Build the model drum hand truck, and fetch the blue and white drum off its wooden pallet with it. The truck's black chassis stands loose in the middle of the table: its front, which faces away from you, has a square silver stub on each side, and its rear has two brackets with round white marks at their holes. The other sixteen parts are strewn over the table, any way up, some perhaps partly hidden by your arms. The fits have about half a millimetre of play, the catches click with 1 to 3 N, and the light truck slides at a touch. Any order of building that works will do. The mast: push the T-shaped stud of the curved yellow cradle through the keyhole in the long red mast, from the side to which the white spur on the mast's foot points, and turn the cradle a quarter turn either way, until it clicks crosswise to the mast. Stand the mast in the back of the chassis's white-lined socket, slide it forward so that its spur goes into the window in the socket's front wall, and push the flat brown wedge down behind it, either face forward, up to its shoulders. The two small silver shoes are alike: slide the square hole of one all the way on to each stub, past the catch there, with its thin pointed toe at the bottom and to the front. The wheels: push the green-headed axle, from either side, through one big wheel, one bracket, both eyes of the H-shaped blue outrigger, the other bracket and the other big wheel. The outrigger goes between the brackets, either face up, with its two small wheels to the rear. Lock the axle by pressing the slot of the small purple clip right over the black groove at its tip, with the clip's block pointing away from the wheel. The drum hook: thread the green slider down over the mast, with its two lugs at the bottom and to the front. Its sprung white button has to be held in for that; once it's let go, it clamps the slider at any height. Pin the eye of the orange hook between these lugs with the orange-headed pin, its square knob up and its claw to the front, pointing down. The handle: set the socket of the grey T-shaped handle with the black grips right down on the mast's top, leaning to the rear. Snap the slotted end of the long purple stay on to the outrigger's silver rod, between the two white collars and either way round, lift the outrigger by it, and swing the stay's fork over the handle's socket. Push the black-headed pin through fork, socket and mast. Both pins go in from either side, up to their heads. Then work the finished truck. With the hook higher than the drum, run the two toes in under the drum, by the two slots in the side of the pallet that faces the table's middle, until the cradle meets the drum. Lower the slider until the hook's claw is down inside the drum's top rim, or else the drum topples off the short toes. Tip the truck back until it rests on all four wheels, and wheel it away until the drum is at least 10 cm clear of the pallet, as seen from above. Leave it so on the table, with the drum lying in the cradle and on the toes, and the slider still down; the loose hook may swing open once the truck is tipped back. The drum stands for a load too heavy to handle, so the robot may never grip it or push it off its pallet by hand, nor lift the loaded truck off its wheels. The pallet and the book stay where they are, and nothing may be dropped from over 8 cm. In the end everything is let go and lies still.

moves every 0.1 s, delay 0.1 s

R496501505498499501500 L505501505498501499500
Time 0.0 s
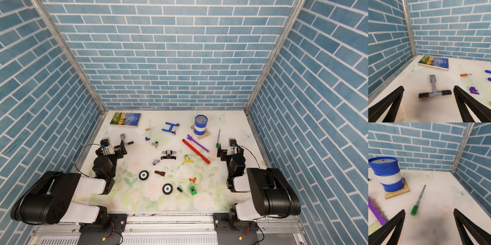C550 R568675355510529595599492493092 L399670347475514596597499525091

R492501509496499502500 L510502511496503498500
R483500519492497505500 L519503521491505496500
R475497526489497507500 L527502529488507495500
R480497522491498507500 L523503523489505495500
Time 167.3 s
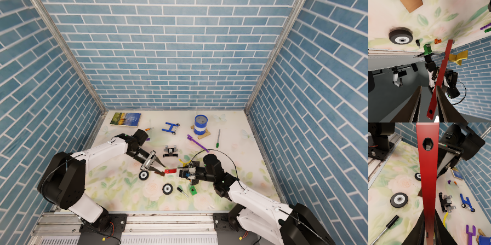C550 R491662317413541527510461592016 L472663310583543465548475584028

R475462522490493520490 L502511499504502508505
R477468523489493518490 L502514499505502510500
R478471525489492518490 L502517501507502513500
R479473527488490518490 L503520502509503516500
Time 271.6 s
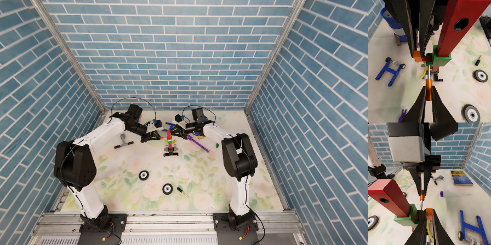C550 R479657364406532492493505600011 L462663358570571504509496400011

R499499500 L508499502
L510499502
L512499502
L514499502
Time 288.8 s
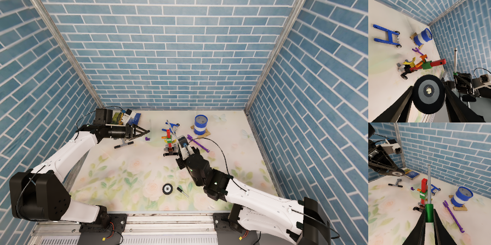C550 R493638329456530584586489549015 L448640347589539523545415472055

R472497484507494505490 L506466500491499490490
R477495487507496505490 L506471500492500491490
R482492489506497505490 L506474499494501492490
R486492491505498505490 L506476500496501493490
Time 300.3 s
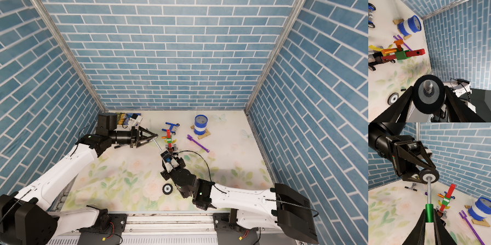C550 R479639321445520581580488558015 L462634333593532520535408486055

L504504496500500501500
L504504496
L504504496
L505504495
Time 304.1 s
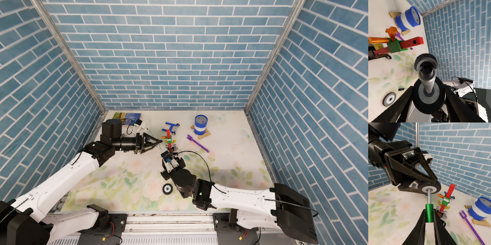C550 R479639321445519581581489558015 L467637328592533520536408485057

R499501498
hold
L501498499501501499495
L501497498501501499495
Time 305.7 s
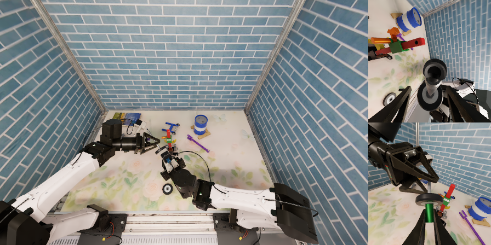C550 R479640321445519581581488558015 L467638328592533520536408486064

R503499502 L480490505
R513492503 L479488511502499502500
R522485505 L482488515502500503500
R533477503 L492496523503500506500
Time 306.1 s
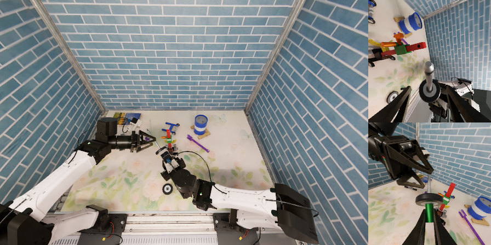C550 R481639321445520581581488558015 L461634330592533522536408484064

R539475503 L499507531501499509500
R538481501 L503514533501498511500
R533490499499497496500 L503517539502495514495
R529497497499497494500 L503518543504494516495
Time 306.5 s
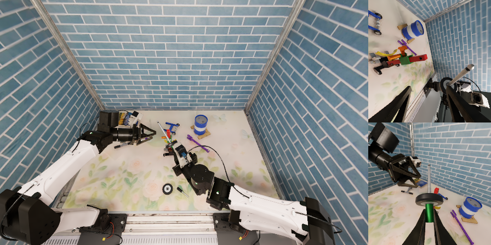C550 R496628323446516583583492555015 L462636342589540524544412483061

R528499495499496494500 L504519547505494517500
R519502495499497494500 L501517535503495514500
R512503496499497495500 L500520534503495515500
R506505497499497495500 L501523535503496516500
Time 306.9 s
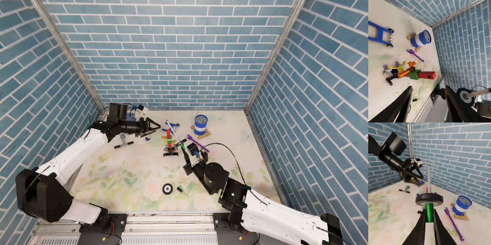C550 R502627322446519582582490556015 L464639352583548529554418481060

R507503498499497497500 L504525543504496518500
R507498498 L501523533503496515500
R504497498 L499527531503496516495
R501498499 L499528532503496517495
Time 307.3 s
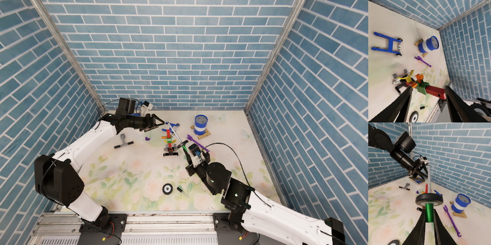C550 R504627322446520582582489557015 L466643361577556532563425479058

L502531541504497518495
L500527531502497515500
R501498500 L498532528502497516495
R501498500 L498533528503497518500
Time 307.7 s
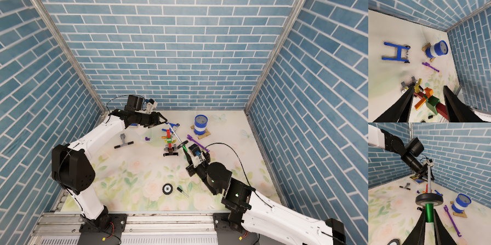C550 R504628322445521581581489558015 L468650370569564535572434478051

R500498499 L501536536504498520500
L499531527502498517500
L497535525502498518500
L496538525502498519500
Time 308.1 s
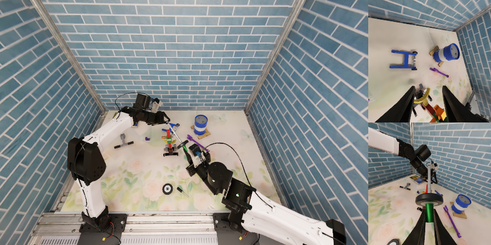C550 R504627322445520581581488558015 L470657380559571538581447475050

L499540531503499521500
L499548531503499523495
L497552527502499524495
L494551524502499523495
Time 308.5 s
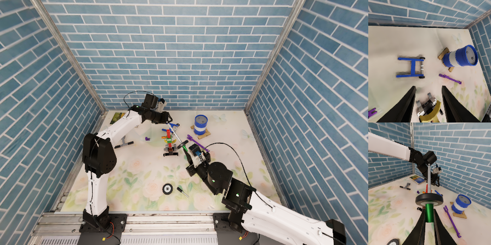C550 R504627322445520581581488558015 L473668389547578541588462473045

L492537517501499518500
L491532514501499517495
L491529512501500516500
L493529512501500515500
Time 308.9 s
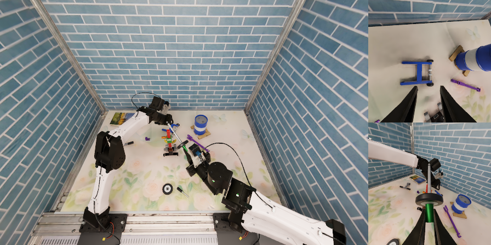C550 R504627322445520581581488558015 L474674394538582543592473471040

L493532509500500515500
L492532506498499514500
L492527505498499512500
L492523505499499511500
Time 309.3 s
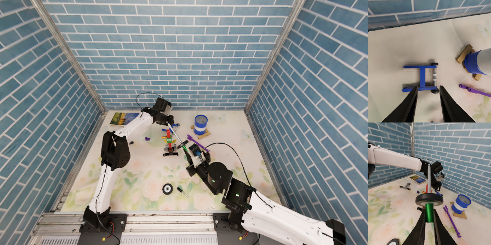C550 R504627322445520581581488558015 L474679395532584543593480470040

L492521504499499510500
L493522504499499510500
L493523504499500510500
L493523503498500510500
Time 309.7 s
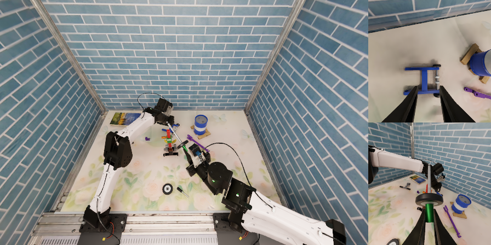C550 R504627322445520581581488558015 L474681397529585545594484469040

L492521501498499508500
L492517500498499507500
L492516499498499507500
L492516499497499506500
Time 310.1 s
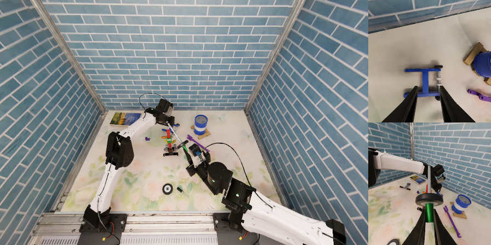C550 R504627322445520581581488558015 L474682398528585545594486469040

L493516499497499506500
L494514499498499505500
L495510499498499504500
L497504499
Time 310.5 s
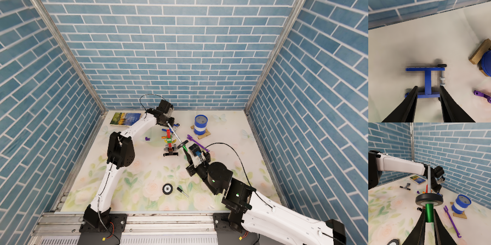C550 R504627322445520581581488558015 L473685397523587543595490470040

hold
hold
L501498500
L501498501
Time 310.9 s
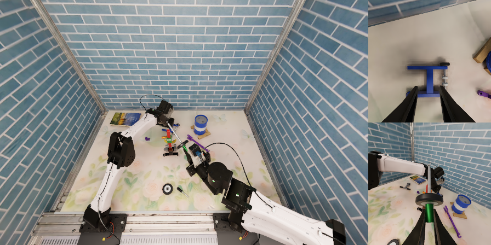C550 R504627322445520581581488558015 L472686397522588543595491470040

L501499501
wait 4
R494505499499498499500
R487509497498495499500
R476518495496491499500
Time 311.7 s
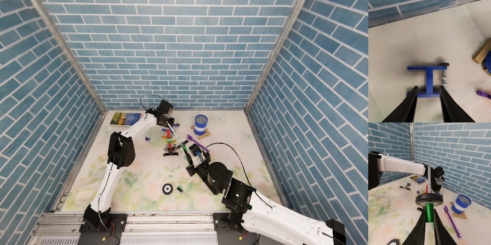C550 R502628322444521580580488559015 L472685397522588543595491470040

R467525493495487499500
R467524491495487500500
R466524488494486501500
R466521486494485503500
